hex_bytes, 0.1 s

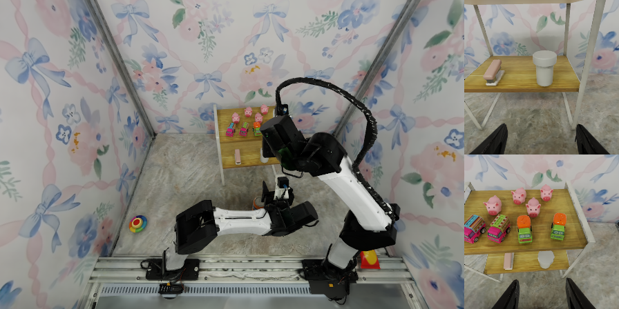R 135 457 439, -4 51 86, 100 -2 6, 45. L 161 660 388, -10 14 99, 100 0 10, 65. Camera 878, 0 78 63, 100 0 0

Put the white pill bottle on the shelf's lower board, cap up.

80080080080080080082580A7FF7FE8008008004B8
